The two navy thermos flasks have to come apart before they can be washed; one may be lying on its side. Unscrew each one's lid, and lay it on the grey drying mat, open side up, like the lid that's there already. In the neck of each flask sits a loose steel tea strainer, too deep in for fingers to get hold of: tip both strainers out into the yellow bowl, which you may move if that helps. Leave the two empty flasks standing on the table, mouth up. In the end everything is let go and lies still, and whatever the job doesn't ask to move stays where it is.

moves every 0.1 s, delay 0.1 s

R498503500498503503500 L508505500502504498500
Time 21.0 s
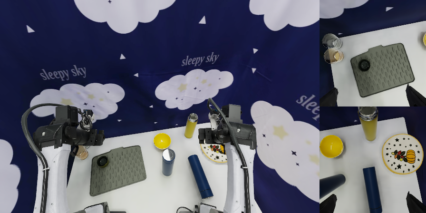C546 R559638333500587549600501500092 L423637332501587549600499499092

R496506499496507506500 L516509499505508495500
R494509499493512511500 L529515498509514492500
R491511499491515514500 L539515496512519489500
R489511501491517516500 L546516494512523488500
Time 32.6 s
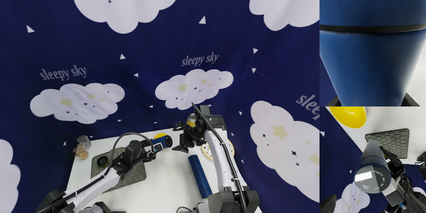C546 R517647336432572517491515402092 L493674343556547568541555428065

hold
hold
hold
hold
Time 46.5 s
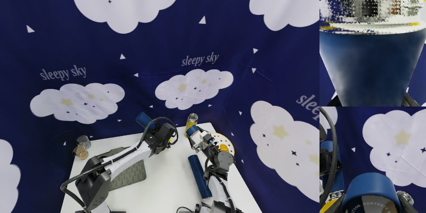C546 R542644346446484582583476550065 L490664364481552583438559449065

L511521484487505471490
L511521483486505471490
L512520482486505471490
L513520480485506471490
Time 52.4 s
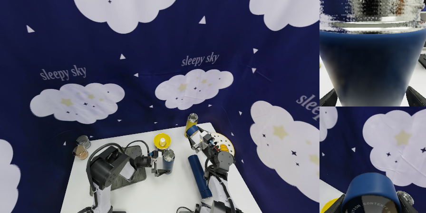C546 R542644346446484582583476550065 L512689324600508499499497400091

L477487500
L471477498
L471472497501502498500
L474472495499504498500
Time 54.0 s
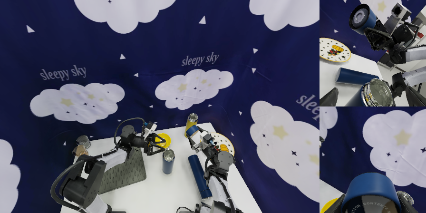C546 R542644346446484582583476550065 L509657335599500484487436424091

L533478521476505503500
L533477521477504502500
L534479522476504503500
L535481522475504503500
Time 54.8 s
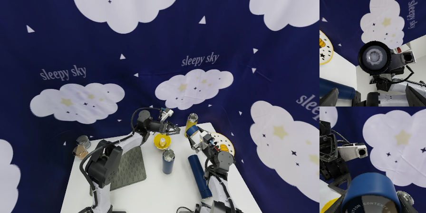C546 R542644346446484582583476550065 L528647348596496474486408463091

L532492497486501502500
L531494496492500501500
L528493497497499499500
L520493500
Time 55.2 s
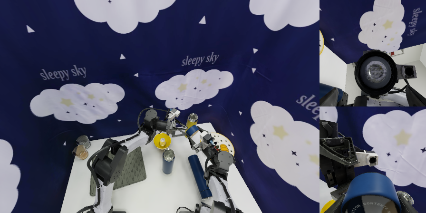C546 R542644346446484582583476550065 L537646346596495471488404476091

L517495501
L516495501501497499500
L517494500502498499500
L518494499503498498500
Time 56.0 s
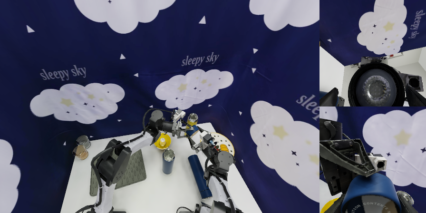C546 R542644346446484582583476550065 L542645345596495472489403478091

L510496501504498498500
L508496501504499498500
L508496501503499498500
L508496501503499498500
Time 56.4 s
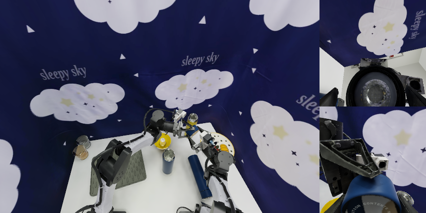C546 R542644346446484582583476550065 L543645345596495473489403478091

L508496501503499498500
L506497500503499499500
L504497500
L502498501
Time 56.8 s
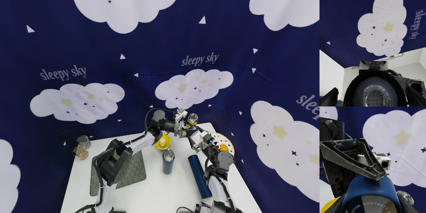C546 R542644346446484582583476550065 L545645345596495473488404476091

hold
hold
hold
hold
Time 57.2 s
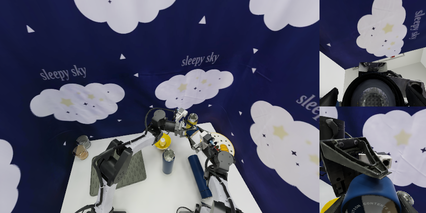C546 R542644346446484582583476550065 L545644345596495474488404474091

hold
hold
L500500499500500500460
L500500500500500500460
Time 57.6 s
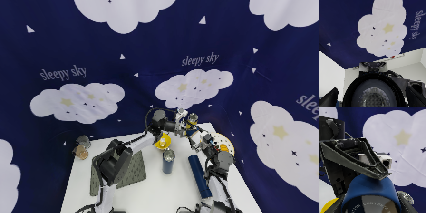C546 R542644346446484582583476550065 L545644345596495474488404475070

L500500500500500500460
L499501500500500500460
L499501500499500500460
L500501500499500500460
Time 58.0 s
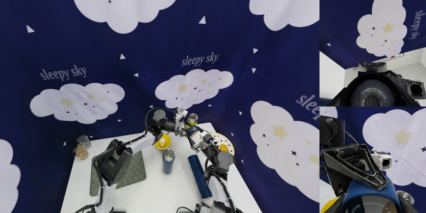C546 R542644346446484583583476550065 L545644345596495473488404474065

R500499500501500500528
R500499499501500500528
R500500500500500500523
R500502500
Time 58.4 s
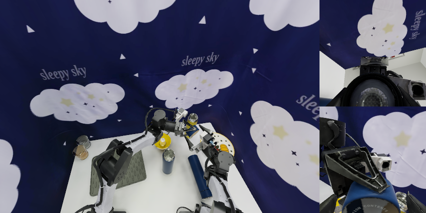C546 R542644346446483582583475550091 L545644345596495473488404475065

hold
hold
R505503492
R511505484
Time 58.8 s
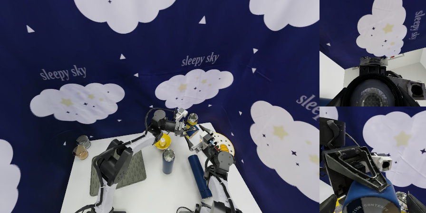C546 R542643346446483583583475549091 L545644345596495473488404475065

R513507476499500500500 L493507501503498501490
R511512472498499501500 L486514503505496502490
R507505467499500500500 L476520505508494503490
R504498464499502500500 L469516506513492503490
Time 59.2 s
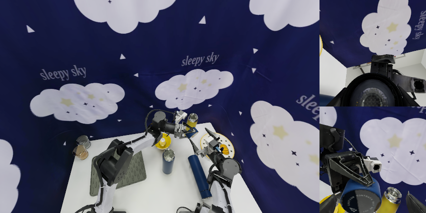C546 R549642338450481584585470544091 L544653345597499474493403477065

R500490462500504499500 L462508508518490502490
R500489463500505499500 L461502508522490501490
R499497477 L462502507523491502490
R498505490497499503500 L462507506522491503490
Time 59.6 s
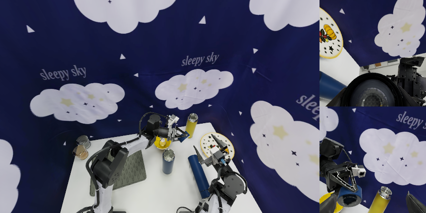C546 R549634325455478586585461534091 L533662347598508485503405469065

R500512499494498506500 L462509506522492504490
R501512501495499505500 L461510505522492504490
R502511501496499504500 L461509504523493505490
R501510501497500504500 L461509503522493506490
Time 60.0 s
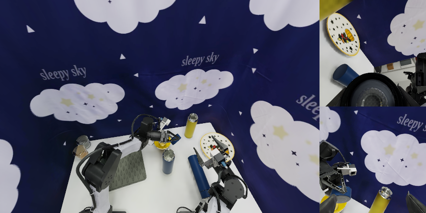C546 R549636325454479586586464537091 L522670348598517495513410458065

R501508501497500503500 L461509502523494507490
R501505501 L461509501523494508490
L461509500522495509490
L461509500522495509490
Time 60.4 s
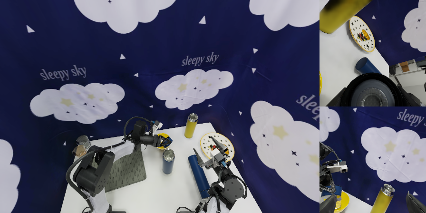C546 R549637325454480587586467538091 L510678348596528505526419448065

L460509499522496510490
L460510498521496511490
L460510497520497511490
L460510497520498512490
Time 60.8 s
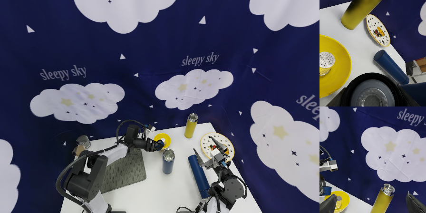C546 R549638325454480587587467538091 L498685347591538515539431439065

L459510497519499513490
L459509496519500513490
L459508496519501513490
L459508495518501514490
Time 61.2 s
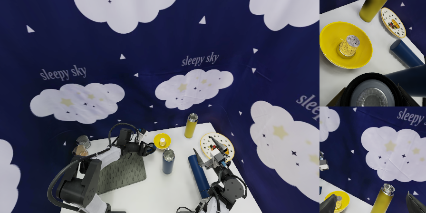C546 R549638325454480587587467538091 L486692346584549523550445433065

L459508495518502514490
L459508495517503515490
L458509494517503515490
L459509494517504516490
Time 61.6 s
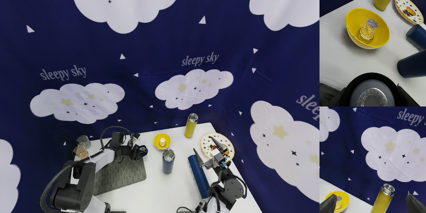C546 R549638325454480587587467538091 L471698344574560530559463428065

L460510493516505517490
L464510494515506518490
L473506495513506514490
L480507496513506514490
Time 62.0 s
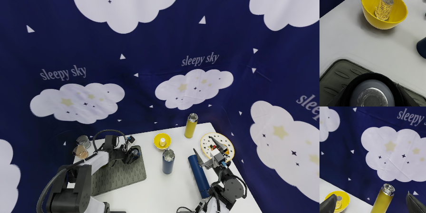C546 R549638325454480587587467538091 L461702343565568534561479424065

L485509496512506514490
L486509497511505514490
L490503499508504510490
L494502500506503506490
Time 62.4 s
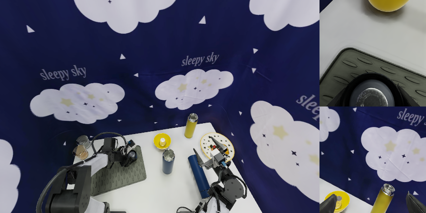C546 R549638325454480587587467538091 L457707342557574537560493420065

L497501500505502502490
L499503499503502500490
L500506496
L500507496
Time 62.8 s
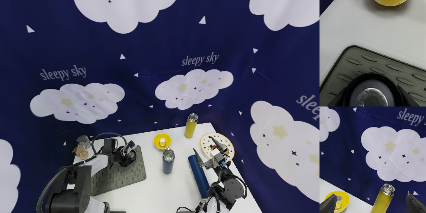C546 R549638325454480587586467538091 L456708343555574539560498420065

L501509495
L501506496
L500504496
L500501497
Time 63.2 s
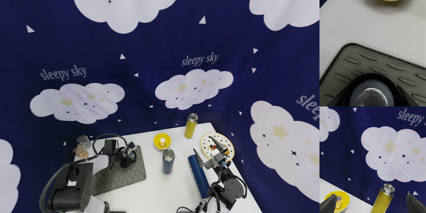C546 R549638325454480587586467538091 L456711342555574539560498420065

L501500497
L501499497
L501499497
L501499497
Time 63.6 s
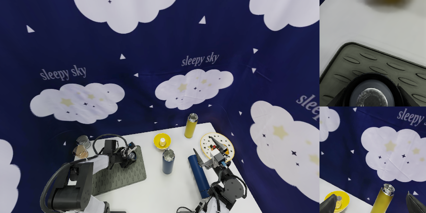C546 R549638325454480587586467538091 L456711342555574538559498419065

L501498498
L501497499
L500497500
L500498500
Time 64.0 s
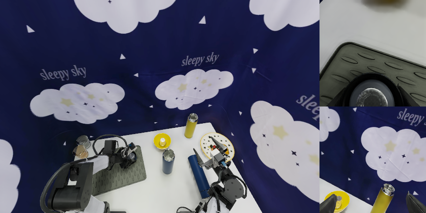C546 R549638325454480587586467538091 L457711342556573538558497419065

hold
hold
hold
L500499500501500501527
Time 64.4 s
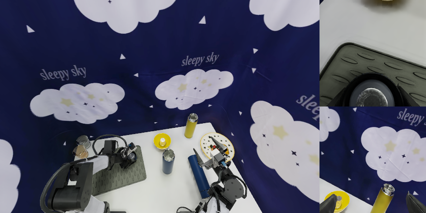C546 R549638325454480587586467538091 L457711342557573538558497419067

L500499500501500501527
L500498500501500500523
hold
hold
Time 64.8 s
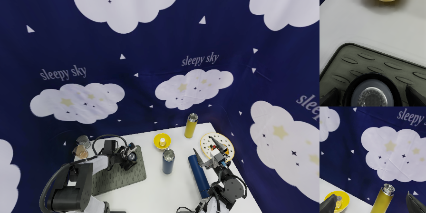C546 R549638325454480587586467538091 L457711341557573538558497419091

hold
R501504501498501501500 L497491498
R501508501495502501500 L494482497
R501511500494503499500 L491470495501499502500
R500510500495503496500 L490460498504499503500
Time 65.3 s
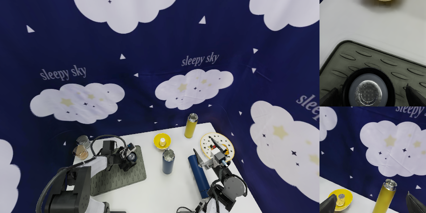C546 R550642326457486589589476539091 L455708338556574536559495419091

R501509500496504494500 L492454499508497506500
R501507500496504492500 L493454496510496508500
R501504499496504491500 L494458489508494509500
R501500499496504489500 L495461486506493510500
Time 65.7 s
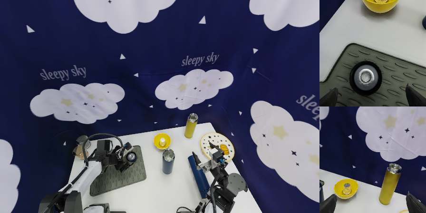C546 R551652326461499592591487538091 L453693333551574543561505421091

R501500498494505488500 L496463484506493509500
R501501498493505487500 L495462485506492509500
R502503497492505486500 L494461484506492509500
R502505497490505486500 L494460484506491508500
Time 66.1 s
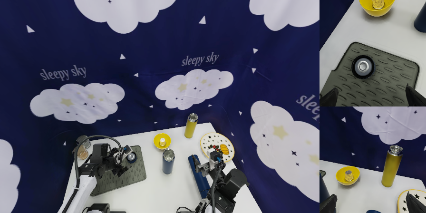C546 R551660324468517593594493534091 L453682325543575549563514423091

R503506497488504487500 L493461483506491508500
R505506497487504487500 L492461482506491508500
R507508496486504488500 L491461482506491508500
R508511496484504489500 L490460482507490507500
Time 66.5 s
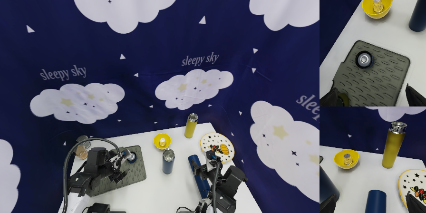C546 R551669321474539588595496530091 L453670316536574556564524427091

R509510495484504490500 L489460482507490507500
R509510495483504491500 L488461481507490507500
R510511495483504492500 L486460482507490506500
R510511495483504492500 L484460482508489506500
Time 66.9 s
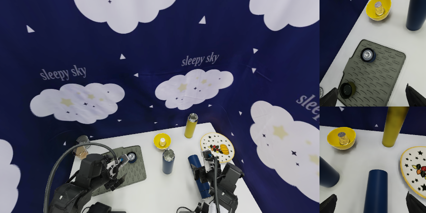C546 R553679317481563575597498526091 L452658305529573562563533430091

R509502498490503493500 L485470491506490504500
R509502498489503494500 L487481500505490502500
R508505497487503495500 L489490505503490501500
R505501500491502497500 L492493503502493501500
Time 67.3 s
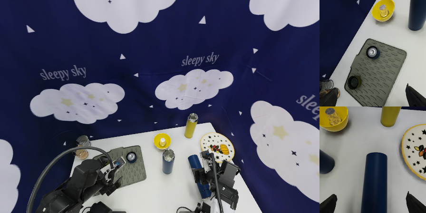C546 R555685314487577562597498523091 L450653304525571566566537435091

R506501500491503497500 L494494502501495501500
R505500500491503498500 L495494502501496501500
R505501500490503498500 L497494502
R504496503495503498500 L499497502
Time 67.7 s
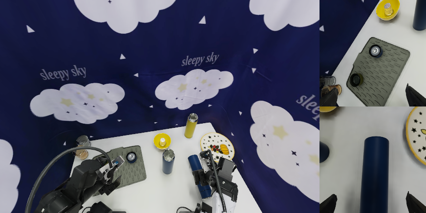C546 R556690311490586551598499521091 L448652304522570568568538438091

R504494504497503498500
R503493504497502499500
R502495504496502500500
R502495505497502500500
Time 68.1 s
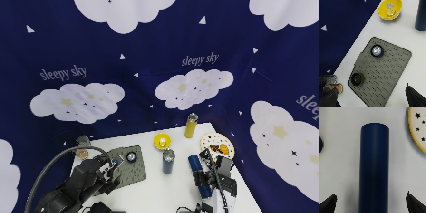C546 R557692309492589544598499519091 L448652304521570568569538438091

R502494506498502500500
R502494506497502500500
R501492507
R500490508
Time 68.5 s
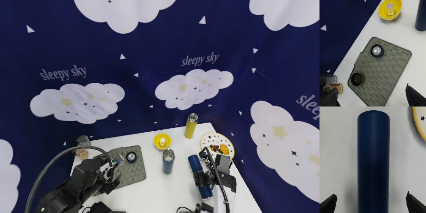C546 R558694308494593537598500518091 L448652304521570568569538438091

R500488510504501500500
R499487510504500501500
R499487510504500501500
R499487510504500501500
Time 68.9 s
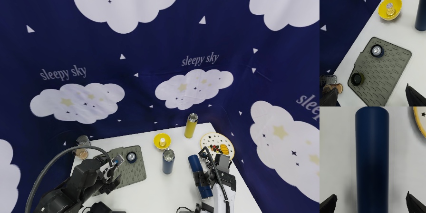C546 R558694308495593537599499517091 L448652304521570568569538438091

R498490508504500501500
R498495505
R498497504
R498497503
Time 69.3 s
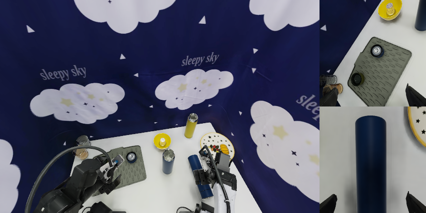C546 R558692310495592539599499516091 L448652304521570568569538438091

R498498503
R499499502
hold
hold
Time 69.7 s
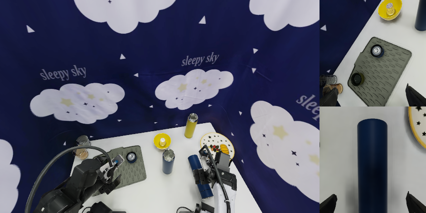C546 R557692310494591540599500517091 L448652304521570568569538438091

hold
hold
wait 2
R500508500
R500516500
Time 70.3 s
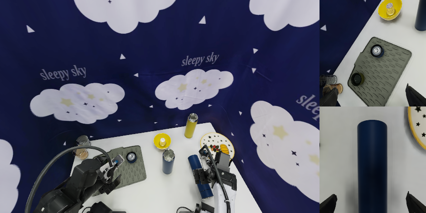C546 R558691312495590543599498517091 L448652304521570568569538438091

R498525497
R495534490495499502500
R495536489494499502500
R495535489495499502500
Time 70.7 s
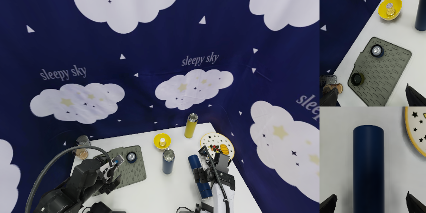C546 R559696313495589544599497517091 L448652304521570568569538438091

R495534489495499502500
R495531488495499502500
R495526488495499502500
R495523488495499502500
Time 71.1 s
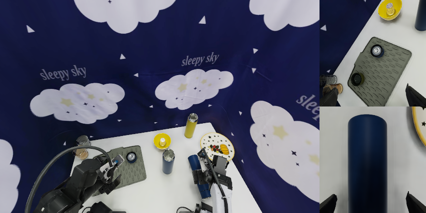C546 R558702313495590544599497517091 L448652304521570568569538438091

R496522489495499502500
R496523489495499501500
R496523488495499501500
R495520488496500501500
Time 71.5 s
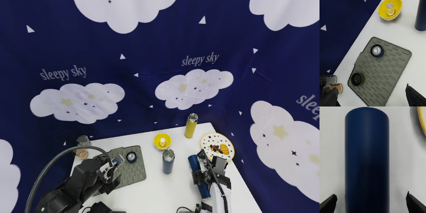C546 R559705314495590544599498517091 L448652304521570568569538438091

R496519488496500501500
R496520488495500501500
R496518488495499501500
R495516487495499501500
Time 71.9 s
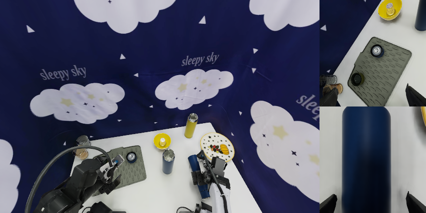C546 R558707314494590544598498517091 L448652304521570568569538438091

R496514488496500501500
R496514488496500501500
R496514488495500501500
R496513488495500501500
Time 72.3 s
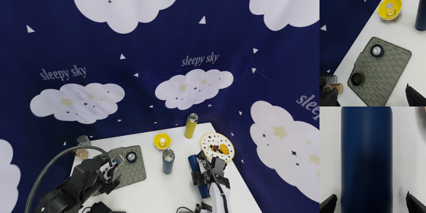C546 R558708313494590543599498517091 L448652304521570568569538438091

R497510491497500501500
R498506494
R499504496
hold
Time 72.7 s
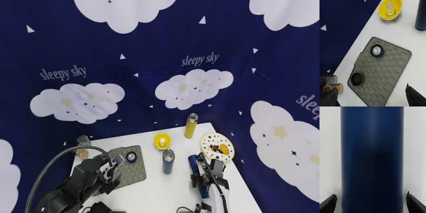C546 R557711311493591540599500517091 L448652304521570568569538438091

hold
hold
hold
R501500500500500500460
R501500500500500500460
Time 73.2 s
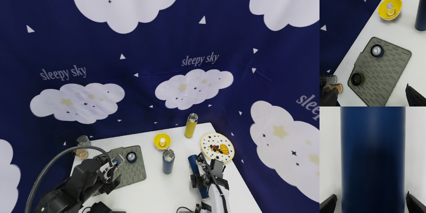C546 R557711310493591540599500517071 L448652304521570568569538438091

R501499500500500500460
R500499500500499500460
R500499500500499500460
R500499500500499500460
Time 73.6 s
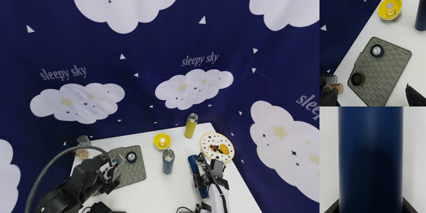C546 R557711310493591540598500517065 L448652304521570568569538438091

R500489500 L501499500
R499479500 L502498501
R497466506497503503490 L502498502
R497455516496507505490 L501498503
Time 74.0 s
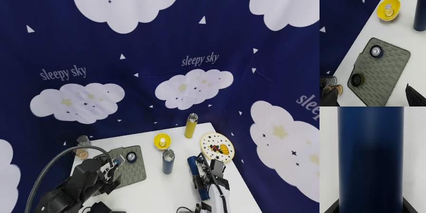C546 R555709306490594533598504518065 L449652304522571567567539437091

R496448528498509505490 L501497503
R494447534500510505490 L502497503
R490451532499510505490 L502496503
R488452531499511505490 L501496503
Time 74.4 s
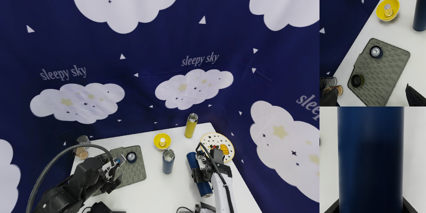C546 R552696312485596524598512512065 L450651305522571567567538436091

R486453531499511504490 L501496503
R485453531500511504490 L501496503
R485453532500511505490 L502496503
R484454531500511505490 L501496504
